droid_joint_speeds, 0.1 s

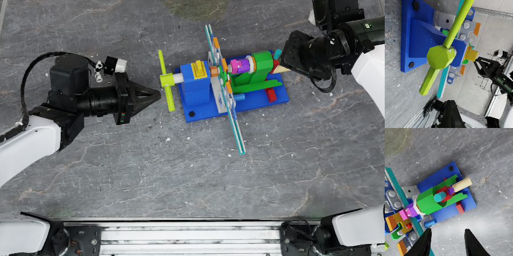R joints 12 92 81 -55 -3 31, 369 -218 181, 38 15 -91, -27 -93 -26, 42. L joints -16 86 36 14 52 -72, 306 80 143, 27 -90 -34, 30 -26 92, 0. Camera 3 6 815, 32 -1 -95, -1 -100 1

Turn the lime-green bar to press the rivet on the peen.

[-0.20, 0.18, 0.16, -0.11, -0.26, 0.45, 0.55, 0.00, 0.00, 0.00, 0.00, 0.00, 0.00, 1.00]
